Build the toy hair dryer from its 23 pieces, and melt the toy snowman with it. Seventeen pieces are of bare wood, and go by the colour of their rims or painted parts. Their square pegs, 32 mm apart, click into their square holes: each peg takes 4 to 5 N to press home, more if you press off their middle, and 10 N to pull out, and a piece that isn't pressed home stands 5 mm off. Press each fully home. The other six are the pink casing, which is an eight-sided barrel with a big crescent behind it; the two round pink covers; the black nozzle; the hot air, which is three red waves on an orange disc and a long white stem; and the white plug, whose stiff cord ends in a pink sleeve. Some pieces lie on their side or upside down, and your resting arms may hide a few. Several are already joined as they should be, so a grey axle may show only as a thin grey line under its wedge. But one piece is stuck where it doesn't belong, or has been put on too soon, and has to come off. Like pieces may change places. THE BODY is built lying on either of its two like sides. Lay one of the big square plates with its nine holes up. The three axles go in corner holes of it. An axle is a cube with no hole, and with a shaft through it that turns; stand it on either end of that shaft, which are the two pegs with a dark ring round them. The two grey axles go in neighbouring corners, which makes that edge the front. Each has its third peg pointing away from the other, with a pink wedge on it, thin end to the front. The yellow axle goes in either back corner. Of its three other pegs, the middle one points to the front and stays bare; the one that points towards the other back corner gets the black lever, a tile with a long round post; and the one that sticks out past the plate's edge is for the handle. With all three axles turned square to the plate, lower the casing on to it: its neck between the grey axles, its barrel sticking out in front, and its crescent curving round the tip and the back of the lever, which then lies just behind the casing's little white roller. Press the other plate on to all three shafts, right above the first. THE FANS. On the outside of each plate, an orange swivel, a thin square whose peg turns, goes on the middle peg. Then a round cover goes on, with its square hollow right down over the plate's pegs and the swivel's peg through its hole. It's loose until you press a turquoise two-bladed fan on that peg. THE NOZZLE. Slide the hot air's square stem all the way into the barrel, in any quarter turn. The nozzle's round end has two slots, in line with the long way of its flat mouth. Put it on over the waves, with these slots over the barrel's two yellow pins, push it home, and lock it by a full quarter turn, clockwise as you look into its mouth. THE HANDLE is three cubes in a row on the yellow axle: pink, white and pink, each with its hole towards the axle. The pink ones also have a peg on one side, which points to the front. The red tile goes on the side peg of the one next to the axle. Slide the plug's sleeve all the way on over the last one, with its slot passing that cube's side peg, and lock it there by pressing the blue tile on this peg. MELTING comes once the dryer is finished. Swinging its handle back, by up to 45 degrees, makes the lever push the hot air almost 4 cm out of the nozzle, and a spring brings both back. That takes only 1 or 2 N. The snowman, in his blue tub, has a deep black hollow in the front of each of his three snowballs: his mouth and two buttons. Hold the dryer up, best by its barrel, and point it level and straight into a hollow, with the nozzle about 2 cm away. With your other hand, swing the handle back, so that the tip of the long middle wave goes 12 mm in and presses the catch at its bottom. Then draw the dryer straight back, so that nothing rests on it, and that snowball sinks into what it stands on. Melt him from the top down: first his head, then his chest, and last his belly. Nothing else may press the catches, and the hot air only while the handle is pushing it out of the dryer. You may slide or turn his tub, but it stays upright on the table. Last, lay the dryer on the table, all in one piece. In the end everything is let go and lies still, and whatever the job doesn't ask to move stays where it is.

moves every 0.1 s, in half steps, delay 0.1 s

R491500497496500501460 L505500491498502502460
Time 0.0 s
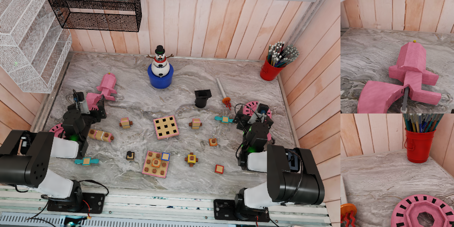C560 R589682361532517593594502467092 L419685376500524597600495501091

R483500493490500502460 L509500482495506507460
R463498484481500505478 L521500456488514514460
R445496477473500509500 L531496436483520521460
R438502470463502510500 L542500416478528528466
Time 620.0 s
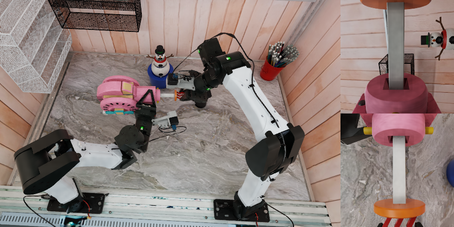C560 R511653358445582514499483598027 L484650359517483597495598518060

R431494502501494504490 L510508500499504504490
R431496502501494506490 L510510500499504504490
R431498502501496508490 L510510500499504504490
R431498502499494508490 L510510500499504504490
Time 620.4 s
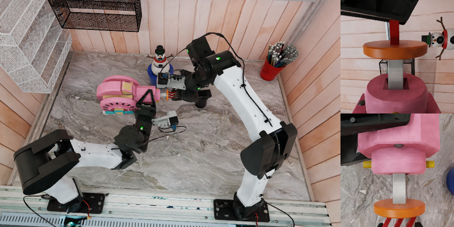C560 R504652358445582514499482598027 L484649359517483597496598518060

R431496502499492508490 L510510500497504505490
R446498503499490508490 L508510501497502505490
R458498503501490506490 L508510501497502505490
R470502505501492504490 L503510504499500504490
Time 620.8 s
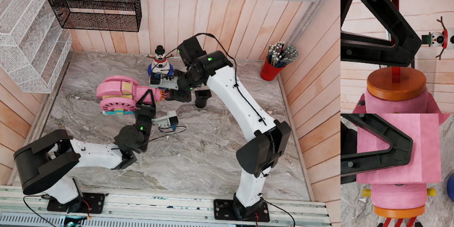C560 R499652358445583514499483598027 L484649359517483597496598518060

R479506506500496502490 L495508505498496502490
R483508505 L493508505498494502490
R485510507500498500490 L489508506498494502490
R485510507 L491508506496494503490
R485508507 L491508506496494503490
R485508507 L493508505498494502490
R485508507 L493508505498494502490
R485510507 L493508505498494502490
R485508507 L493508505498494502490
R485508507 L493508505498494502490
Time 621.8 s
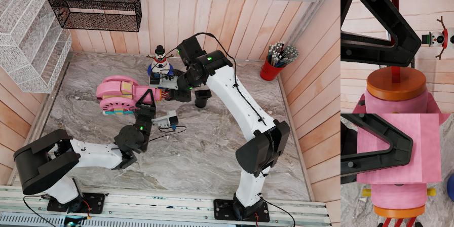C560 R499652358446583514499483599027 L484649359517483597496598518060

R487508506 L494508503
R487508506 L496508503
R487508506 L496508503
R487508506 L496508503
R487508506 L496508503
R487508506 L496506503
R487508506 L496508503
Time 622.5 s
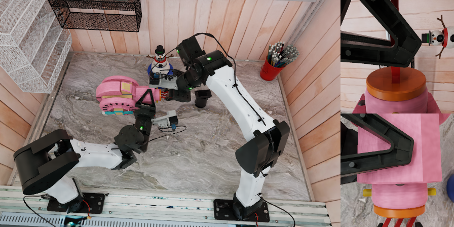C560 R498652358446583514499482598027 L484649359516483597496598517060

R489508506 L498506502
R490508504 L500506502
R492508503 L502506502
R494508503 L504506501
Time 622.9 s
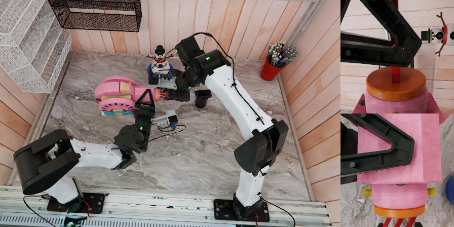C560 R498652358446583514497482598027 L483650360514484598496598517060

R494506503 L504506501
R494506503 L504506501
R494506503 L504504501
R496506501 L504504501
R496506501 L504504501
R496504501 L504504501
R496504501 L504504501
R496504501 L504504501
R496504501 L504502501
R496504501 L504502499
R496504501 L504502499
R496504501
R498502500
R498502500
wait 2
R498500498500500500490
hold
R498498498500498500520
R498498498500498500520
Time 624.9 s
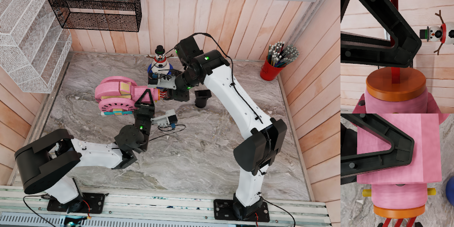C560 R497653359446583513498483599031 L483650360514484598495598517060

R500498498502496500515
R515486504508496499500
R521482504510496498500
R523482504510496498500
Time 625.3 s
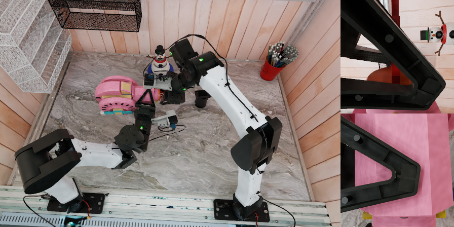C560 R494655358445583511499486599046 L483650360514484598493598517060

R527476501510494498500
R533470500510494498500
R544454496510494496500
R554438495510494496500
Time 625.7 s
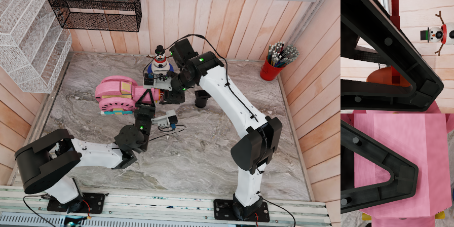C560 R494655358445583511499486599046 L483650360514484598494598517060

R563424491511496496500
R574426493510500496500
R582430502508516497500
R585426512508530499500
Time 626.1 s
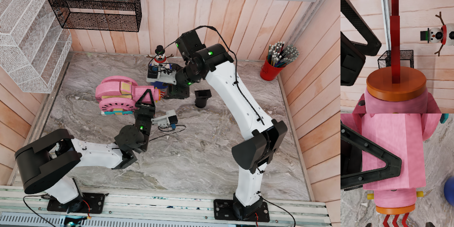C560 R498644359444581515503484599046 L483650360515484598495598517060

R587434520506544501540
R592438525506554501540
R601446533505568503526
R609454544505578503506
